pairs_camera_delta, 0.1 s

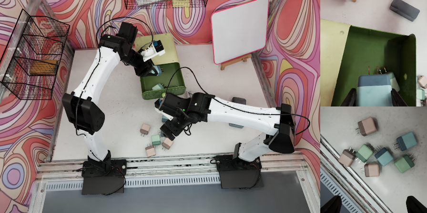R 47 86 817, -28 35 89, 64 -62 44, 82. L -26 -156 840, 65 24 72, 28 80 -52, 42. Camera 933, -2 -47 -88

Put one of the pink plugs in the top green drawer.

R: position x=+2 y=+23 z=+23 rotation rx=+3.2 ry=+0.5 rz=-0.6 grip=+1 | L: position x=+37 y=+10 z=+14 rotation rx=-3.4 ry=+2.2 rz=+7.2 grip=-16
